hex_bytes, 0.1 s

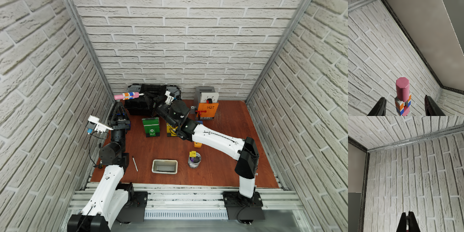R -122 438 467, -73 -23 64, -33 94 -3, 3. L -224 421 386, 3 -70 71, 57 -57 -59, 46. Camera 885, 1 78 62, 100 -1 0

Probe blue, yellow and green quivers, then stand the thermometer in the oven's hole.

8008008007FF8007F7FFF80F80A8398008008007DB
